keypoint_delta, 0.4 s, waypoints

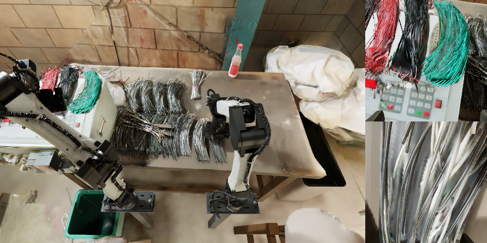R 174 861 486, 8 100 -5, 99 -8 -12, 64. L -411 490 408, -10 72 69, 99 -2 16, 93. Camera 877, 1 83 56, 100 -1 0

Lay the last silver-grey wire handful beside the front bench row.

R498466502482495510491506510 L500500500504500501496500499
